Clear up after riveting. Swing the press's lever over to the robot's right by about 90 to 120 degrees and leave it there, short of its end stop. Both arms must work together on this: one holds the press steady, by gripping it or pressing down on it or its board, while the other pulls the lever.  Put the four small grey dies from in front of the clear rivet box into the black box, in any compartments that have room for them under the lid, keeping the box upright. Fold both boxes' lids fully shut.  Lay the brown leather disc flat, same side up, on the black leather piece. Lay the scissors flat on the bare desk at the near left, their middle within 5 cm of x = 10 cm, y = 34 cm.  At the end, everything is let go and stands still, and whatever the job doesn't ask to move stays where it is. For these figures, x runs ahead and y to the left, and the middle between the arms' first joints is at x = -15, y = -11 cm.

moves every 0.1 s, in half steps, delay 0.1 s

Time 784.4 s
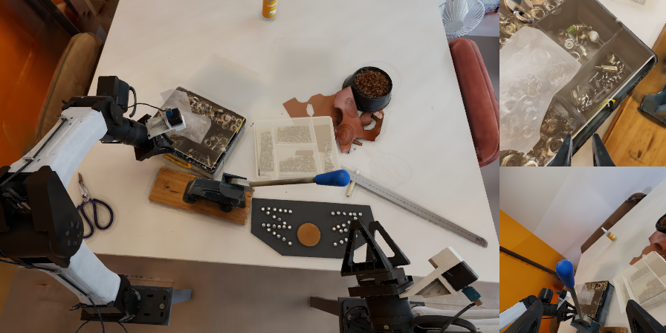C567 R545611273488495599565575512080 L445672335551585514530497405021

L449418438508506493500
L474440448505508492500
L480450451503508492500
L485450457505506492500
L485444461507506491500
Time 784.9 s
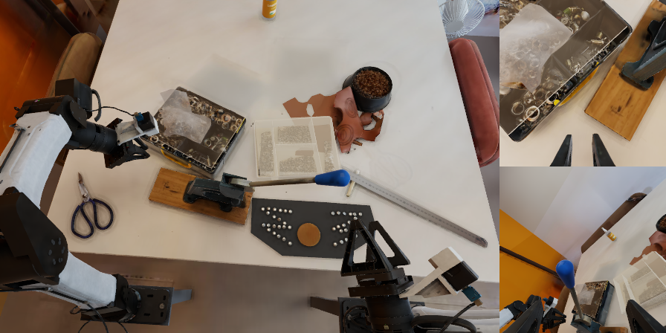C567 R545611273487495599565575512080 L435667328550586513530498405021

L487442467509504491500
L494446470509504491500
L496448474509504491500
L498448476509504491500
L498450478509502489500
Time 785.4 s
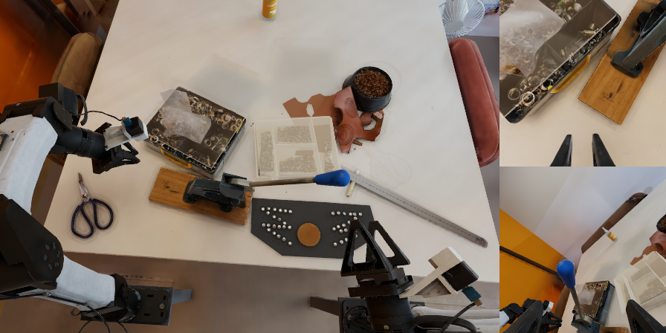C567 R545611273487495599565575512080 L431665324550586512529497404021

L498448478509502491500
L501448482511502491500
L507448485511502491500
L509450489511502491500
L511454491511502491500
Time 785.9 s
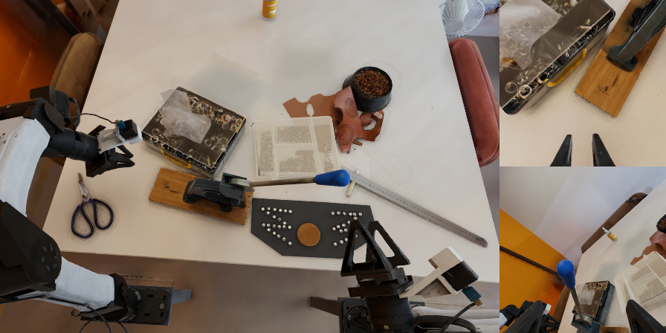C567 R545611273487495599565575512080 L429664322550586512528497404021

L511454493511500491500
L511454493511500491500
L511454493511500491500
L511454493511500491500
L511454493509500491500
L511454493509500491500
L510458495509500491500
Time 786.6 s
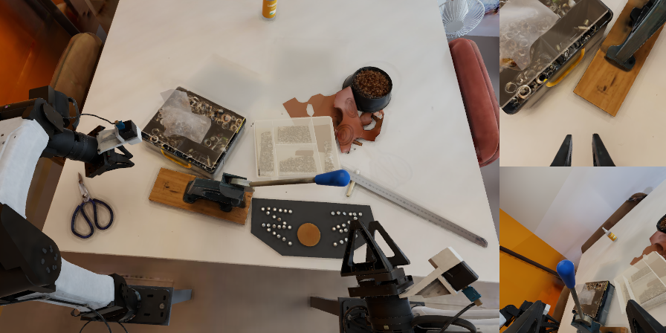C567 R545611273487495599565575512080 L429663321550586512527497404021

L510464499509500491500
L510466501509500491500
L510466501509500491500
L510466501509500491500
L510466501509500491500
L510466501509500491500
L510466501509500491500
L510468501509500491500
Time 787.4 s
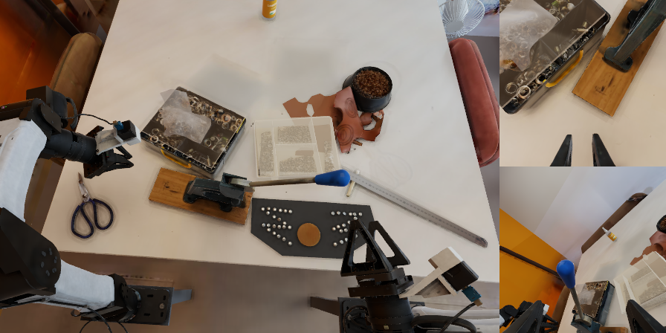C567 R545611273487495599565575512080 L429661320551585513527498404021

L506476504506500494500
L504488502
L502496502
hold
hold
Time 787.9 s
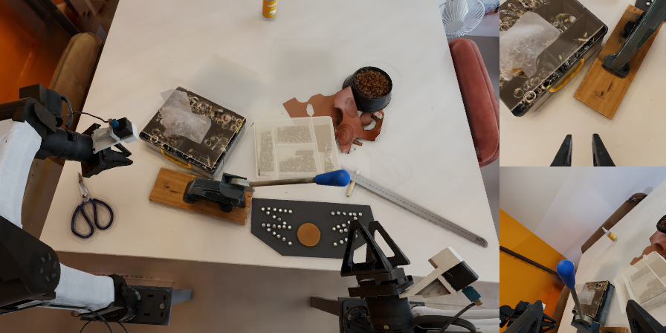C567 R545611273487495599565575512080 L430658320553583515527500404021

hold
hold
hold
hold
hold
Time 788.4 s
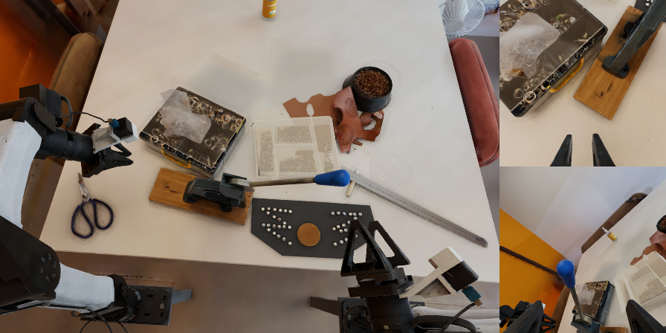C567 R545611273487495599565575512080 L430658320554583515527500404021

hold
hold
hold
hold
hold
